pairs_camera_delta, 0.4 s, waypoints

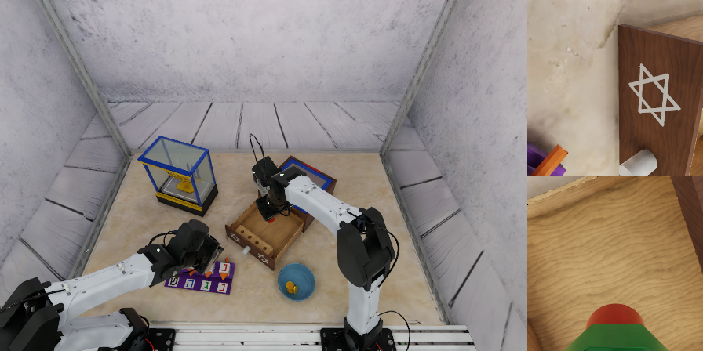R 23 116 899, -12 41 91, 86 -40 30, 48. L -136 228 848, 44 11 89, 47 -88 -12, 0. Camera 879, 0 -65 -76

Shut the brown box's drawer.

R: position x=+0 y=+40 z=+34 rotation rx=-3.9 ry=+0.6 rz=+0.6 grip=-44 | L: position x=-7 y=+0 z=+5 rotation rx=-0.4 ry=-2.2 rz=-0.3
